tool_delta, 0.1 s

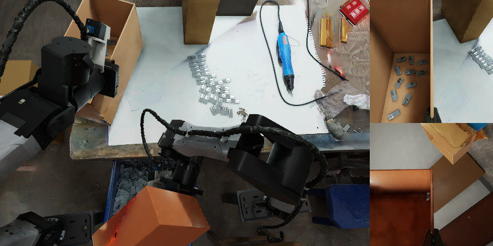R 1 609 -59, -34 11 -93, 65 75 -14, 3. L -145 515 294, 22 62 75, 96 0 -28, 2. Camera 727, 6 96 28, 100 -6 0

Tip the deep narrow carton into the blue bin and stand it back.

R496518514493499535497 L500500500500500500498
